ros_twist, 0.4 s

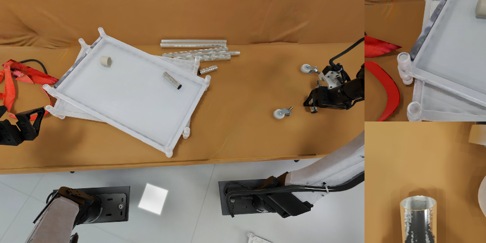R 310 -530 7, 18 -2 -98, -13 -99 -1, 57. L 240 383 166, 83 -10 -54, -11 -99 1, 91. Camera 43 3 567, 36 -5 -93, -5 -100 4

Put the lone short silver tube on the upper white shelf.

right_twist: {linear: {x: 0.002, y: -0.001, z: -0.008}, angular: {x: 0.00, y: 0.00, z: 0.00}}
right_gripper: {position: 0.014}
left_twist: {linear: {x: 0.000, y: 0.000, z: 0.000}, angular: {x: 0.00, y: 0.00, z: 0.00}}
left_gripper: {position: 0.092}
